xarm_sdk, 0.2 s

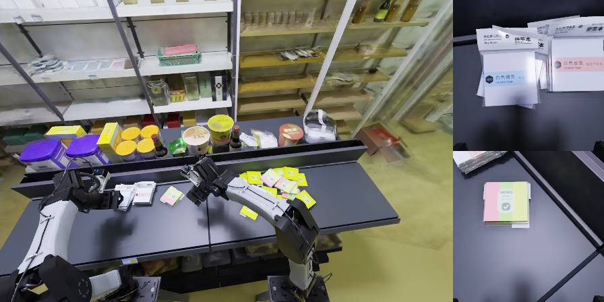R 336 80 158, 32 55 -77, 87 -50 0, 92. L 292 427 160, 48 0 -88, 0 -100 0, 90. Camera -48 -52 854, 65 0 -76, -1 -100 -1
right.set_servo_cartesian([335.8, 79.7, 158.2, 180.0, -39.5, 60.0])
right.set_gripper_position(847)
left.set_servo_cartesian([291.9, 426.6, 160.3, 179.8, -28.9, 0.3])
left.set_gripper_position(829)

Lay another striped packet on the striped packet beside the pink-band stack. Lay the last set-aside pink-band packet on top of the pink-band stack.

finish()
